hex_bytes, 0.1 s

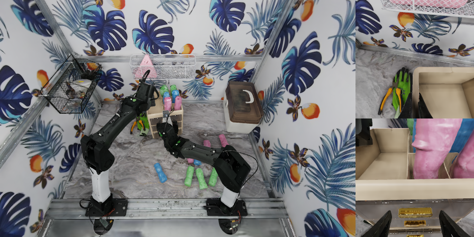R -66 672 518, -15 28 95, 99 0 16, 67. L -190 612 634, -17 58 80, 98 1 20, 8. Camera 886, 0 78 62, 100 0 0

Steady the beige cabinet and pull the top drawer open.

7FE8017FB800800800469800800800800800800FFF
